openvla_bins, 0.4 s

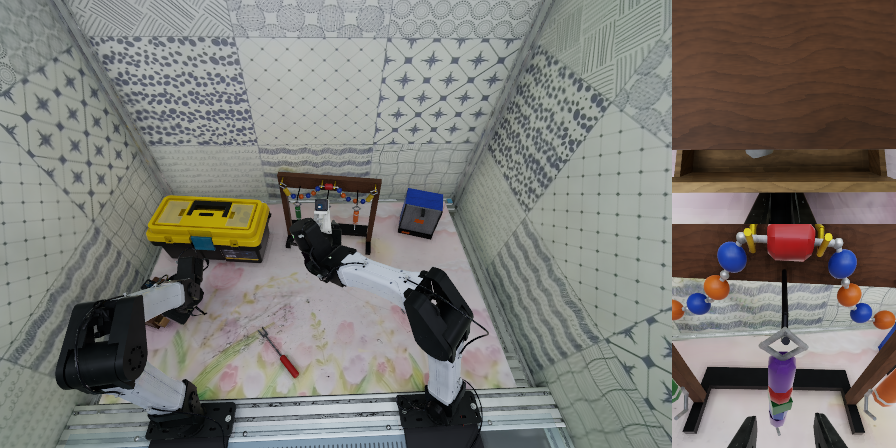R -28 0 851, 9 -49 87, 100 4 -9, 35. L -478 257 878, -56 39 73, 28 -73 62, 13. Camera 876, 2 -64 -77

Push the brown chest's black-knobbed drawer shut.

154 155 130 95 124 87 102 121 126 129 128 128 128 14
